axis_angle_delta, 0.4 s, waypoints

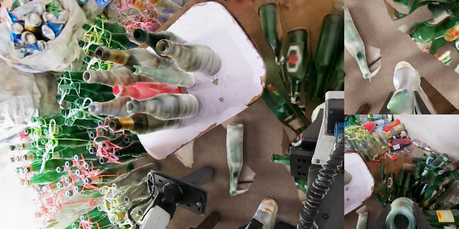R 332 -153 259, 75 12 -65, 16 -99 0, 30. L -47 -43 -75, 40 -12 -91, -22 -97 3, 26. Camera 346 -132 694, -13 49 -86, 16 -85 -50

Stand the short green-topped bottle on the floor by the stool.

right position: 0.0 0.0 0.0; rotation: -0.61 0.74 -0.29 0.8; gripper: 2.5
left position: 0.3 1.1 -0.4; rotation: 0.98 -0.20 0.00 1.7; gripper: 0.0
